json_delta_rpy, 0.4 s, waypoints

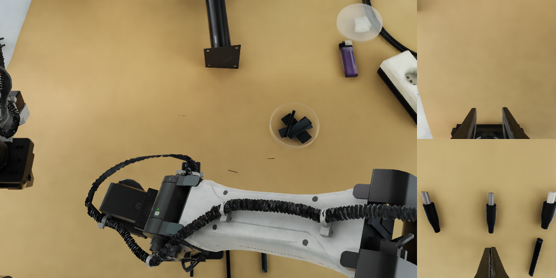R 113 35 21, 4 -2 -100, 0 -100 2, 2. L 197 308 94, -1 0 -100, 0 -100 0, 30. Camera 2 -3 711, 40 2 -92, 1 -100 -1

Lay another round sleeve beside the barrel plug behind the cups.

{"right": {"position": {"x": -0.3, "y": -0.8, "z": -2.6}, "rotation": {"roll": -0.5, "pitch": 0.1, "yaw": 0.0}, "grip": 0.17}, "left": {"grip": 0.33}}
